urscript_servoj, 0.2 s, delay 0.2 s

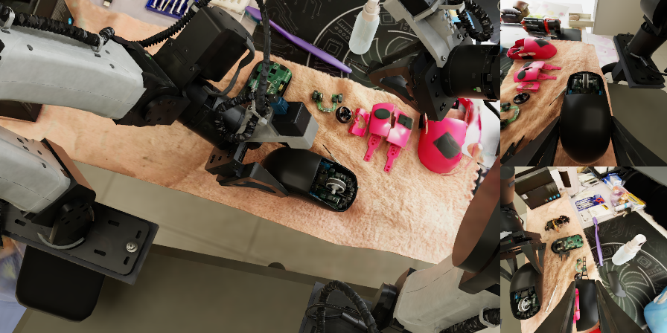R joints -4 92 55 -48 -52 -71, 290 -102 113, 13 77 -62, 95 -28 -15, 27. L joints -31 78 21 2 46 42, 154 -27 51, -5 -82 -57, -100 1 6, 62. Camera -104 -74 720, 34 13 -93, 35 -94 0
servoj([-0.0784, 1.6002, 0.9682, -0.8318, -0.9024, -1.2447]) # right
rq_move(181) # right
servoj([-0.5471, 1.3596, 0.3595, 0.0286, 0.8066, 0.7392]) # left
rq_move(85) # left

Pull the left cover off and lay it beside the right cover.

servoj([-0.0810, 1.6678, 0.9855, -0.5522, -0.6773, -0.9637]) # right
rq_move(195) # right
servoj([-0.8299, 1.4939, 0.4420, 0.3537, 0.5018, 0.3694]) # left
rq_move(121) # left
